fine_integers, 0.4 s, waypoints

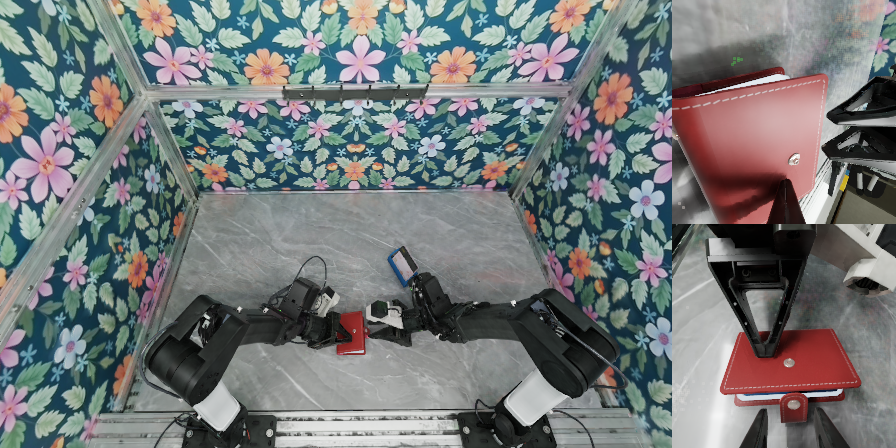R 221 -28 49, 4 82 -57, 100 -4 1, 33. L 203 40 39, -3 -79 -61, -4 -61 79, 0. Camera -114 65 907, 62 0 -78, -1 -100 -1
22052,-2849,4857,-16768,-16232,-8874,3268,20270,3958,3877,22305,-593,-100,0

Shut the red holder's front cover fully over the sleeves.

21962,-2958,4517,-16517,-16296,-8573,3400,20115,4102,3583,22388,-536,-169,0
